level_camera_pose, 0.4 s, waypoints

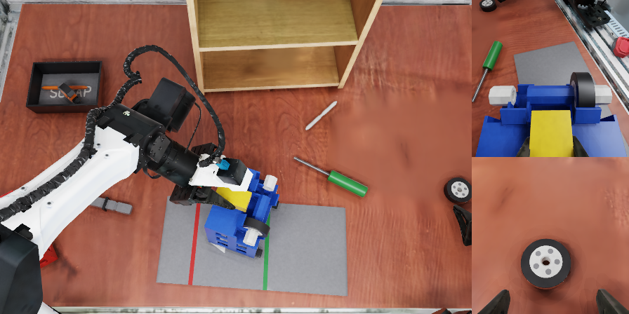R 469 821 229, -18 56 81, 97 -3 24, 73. L -5 709 215, 74 62 -27, -34 0 -94, 30. Camera 855, 0 93 37, 100 0 0
R617705307482556581597497524073 L499677304574562473466500406030

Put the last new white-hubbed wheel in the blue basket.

R616705307479555581597499526074 L499677304574562473465500406000
